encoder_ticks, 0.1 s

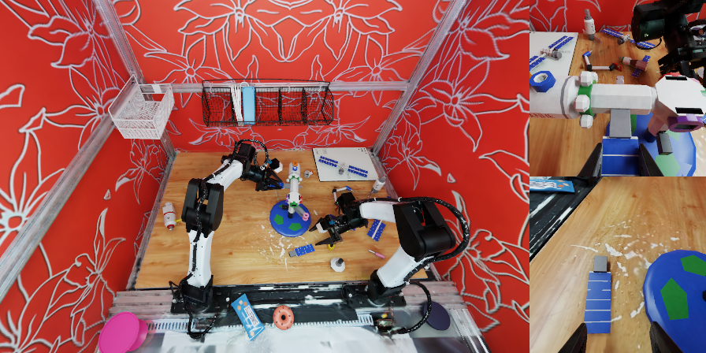R joints 11 97 43 -39 -58 -101, 205 -121 57, -17 83 -53, 96 26 11, 55. L joints -18 122 97 -44 61 64, 393 17 160, -10 -89 -44, -99 11 1, 31. Camera -148 96 863, 64 -2 -77, -3 -100 1
2172,3148,2532,1605,1389,895,55,1844,3431,3155,1552,2744,2778,31

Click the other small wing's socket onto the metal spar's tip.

2189,3173,2503,1601,1356,912,54,1840,3431,3163,1553,2734,2780,0
